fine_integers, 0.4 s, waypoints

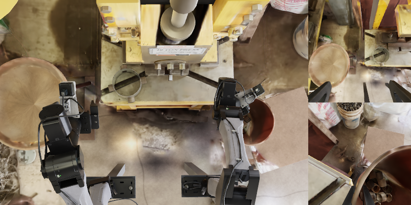R 314 -305 75, 23 -58 -78, -88 -47 9, 12. L 282 236 374, 62 3 -79, 1 -100 -3, 92. Camera 208 35 1365, 8 -2 -100, -1 -100 2
31355,-30538,7475,22790,-13244,7192,1237,28170,23608,37449,-29400,-22,-10185,9200

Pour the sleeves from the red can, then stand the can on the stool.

27425,-25483,8475,22351,-12784,6241,0,28170,23608,41949,-28386,116,-12006,9200
